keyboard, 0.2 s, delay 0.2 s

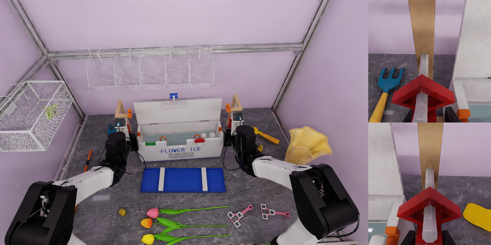R 204 651 545, -7 34 94, 100 -1 8, 30. L -246 646 515, -6 33 94, 100 0 7, 31. Camera 809, -1 74 67, 100 1 0

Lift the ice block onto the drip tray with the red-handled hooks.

L> x1
